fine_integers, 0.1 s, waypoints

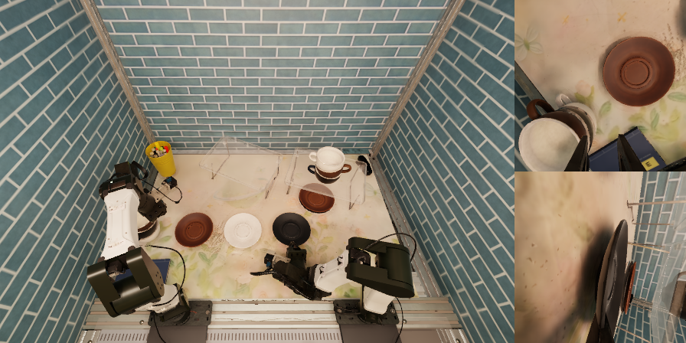R 224 -86 34, 92 0 -39, 39 0 92, 3. L 286 392 189, 32 -8 -95, -61 -78 -14, 27. Camera -132 57 892, 65 -1 -76, -1 -100 0
22382,-8579,3360,14962,15068,9901,316,28605,39190,18875,-28932,10215,-5136,2712

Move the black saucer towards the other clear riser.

22984,-8383,3560,15256,14577,10098,0,28143,44193,18875,-30660,7286,-5268,2800
